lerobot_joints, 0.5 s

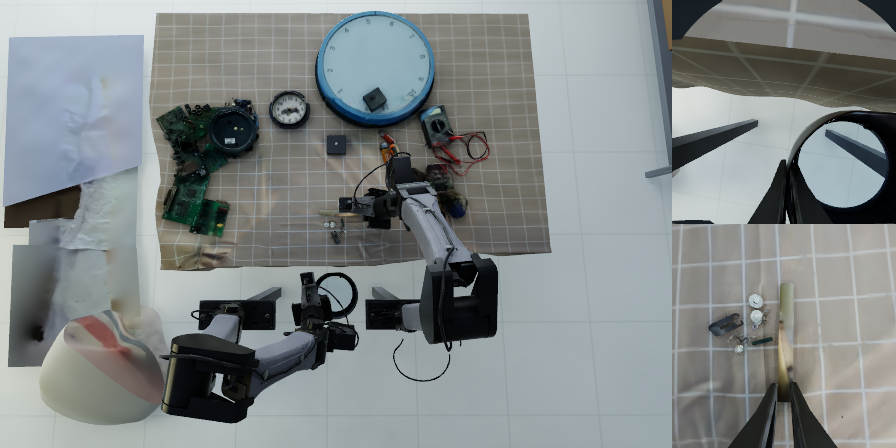R joints 6 100 55 -43 -28 -81, 279 -116 20, -2 48 -88, 100 -3 -4, 16. L joints -97 98 37 -35 -22 -107, 46 25 -41, 39 7 -92, 15 -99 -1, 6. Camera 161 -44 823, 11 0 -99, 0 -100 0
{"right_j1.pos": 6.0, "right_j2.pos": 99.9, "right_j3.pos": 55.1, "right_j4.pos": -42.7, "right_j5.pos": -27.8, "right_j6.pos": -81.4, "right_grip.pos": 17, "left_j1.pos": -96.8, "left_j2.pos": 98.5, "left_j3.pos": 36.9, "left_j4.pos": -35.0, "left_j5.pos": -21.9, "left_j6.pos": -106.7, "left_grip.pos": 6}

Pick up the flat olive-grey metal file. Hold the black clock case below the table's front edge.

{"right_j1.pos": 6.6, "right_j2.pos": 100.2, "right_j3.pos": 57.4, "right_j4.pos": -42.3, "right_j5.pos": -30.8, "right_j6.pos": -81.3, "right_grip.pos": 0, "left_j1.pos": -96.8, "left_j2.pos": 100.3, "left_j3.pos": 37.0, "left_j4.pos": -35.1, "left_j5.pos": -22.6, "left_j6.pos": -106.8, "left_grip.pos": 0}
